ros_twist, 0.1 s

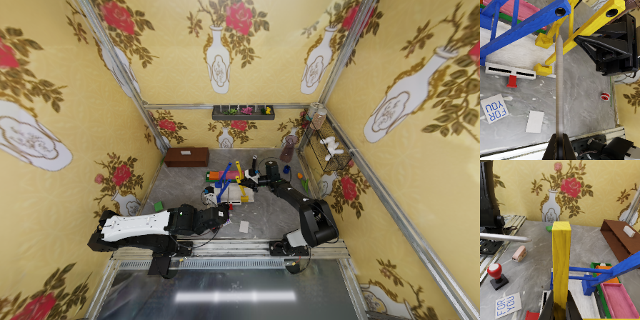R 273 -55 227, 1 98 -17, 100 1 9, 10. L 125 11 256, 61 -45 -65, 1 -82 57, 6. Camera -134 -53 893, 65 0 -76, 0 -100 -1

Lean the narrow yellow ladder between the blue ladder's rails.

right_twist: {linear: {x: 0.004, y: 0.001, z: -0.019}, angular: {x: 0.00, y: 0.00, z: 0.00}}
right_gripper: {position: 0.000}
left_twist: {linear: {x: 0.000, y: 0.000, z: 0.000}, angular: {x: 0.00, y: 0.00, z: 0.00}}
left_gripper: {position: 0.000}
